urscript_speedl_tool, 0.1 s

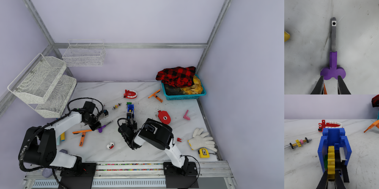R -85 828 432, -4 26 97, 100 0 4, 11. L -304 829 368, 18 97 14, 66 -1 -75, 22. Camera 883, 0 79 62, 100 -1 0

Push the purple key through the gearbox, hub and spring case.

speedl(in_tool([0.000, 0.000, 0.000, 0.00, 0.00, 0.00]), a=5) # right
rq_move(255) # right
speedl(in_tool([-0.023, -0.002, -0.012, 0.00, 0.00, 0.00]), a=5) # left
rq_move(192) # left
